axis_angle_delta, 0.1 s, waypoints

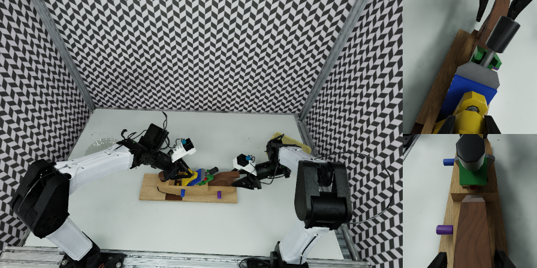R 281 -166 102, -4 86 -51, 100 3 -3, 45. L 284 8 134, 4 -75 -67, -91 -30 29, 27. Camera -110 -51 817, 65 2 -76, 4 -100 1

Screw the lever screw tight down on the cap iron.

right position: 0.6 0.8 -0.5; rotation: 0.02 -0.95 -0.32 1.5; gripper: 4.6
left position: 0.1 -0.3 0.1; rotation: 0.03 -0.75 -0.66 57.8; gripper: 0.0
